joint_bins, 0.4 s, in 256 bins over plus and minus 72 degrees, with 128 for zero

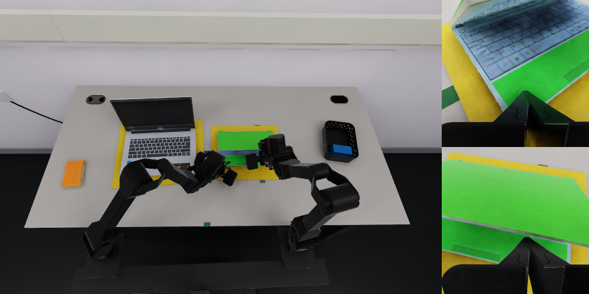R joints 12 95 30 14 1 1, 349 -247 88, 65 13 -75, 20 -98 0, 0. L joints -56 132 63 35 -16 -11, 340 -79 27, 66 -48 -58, -58 -82 2, 0. Camera -143 -39 1000, 50 -3 -86, -2 -100 2

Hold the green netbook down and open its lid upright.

126 124 142 111 127 126 0 128 128 128 128 128 128 0
